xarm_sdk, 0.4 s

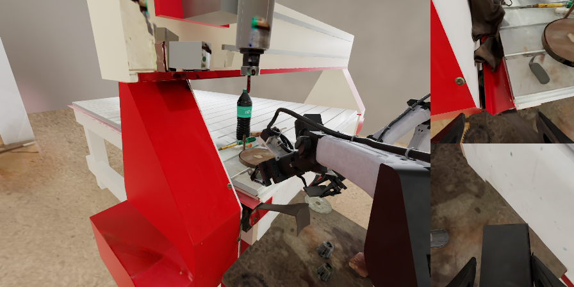R 253 -170 121, 51 44 -74, 75 -64 14, 58. L 337 146 296, 78 -15 -61, -19 -98 -1, 78. Camera 74 638 605, 64 -68 -37, -73 -69 0
right.set_servo_cartesian([253.5, -169.6, 120.6, 169.0, -41.4, 56.8])
right.set_gripper_position(533)
left.set_servo_cartesian([337.3, 146.4, 295.6, -179.4, -52.6, -11.5])
left.set_gripper_position(724)

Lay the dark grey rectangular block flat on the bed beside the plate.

right.set_servo_cartesian([267.4, -171.9, 199.3, 170.7, -45.6, 62.9])
right.set_gripper_position(438)
left.set_servo_cartesian([308.0, 195.6, 301.7, -178.8, -50.8, -23.7])
left.set_gripper_position(777)
